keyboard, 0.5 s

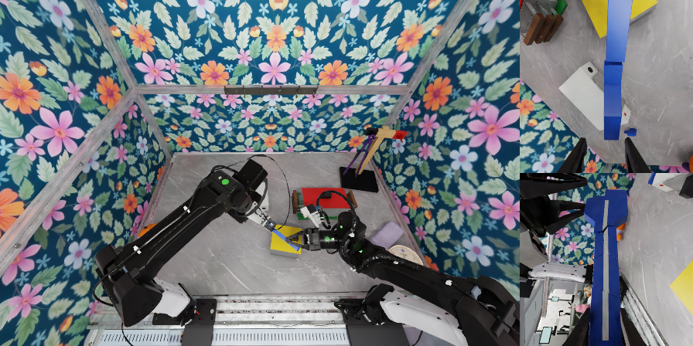R 99 618 224, -98 17 7, 19 94 29, 26. L -37 577 316, 14 94 33, -60 34 -73, 37. Camera 804, 0 77 63, 100 0 0

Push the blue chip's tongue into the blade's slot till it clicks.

R> x26 L> a48 f5 w22 k3 q16 l1 x1
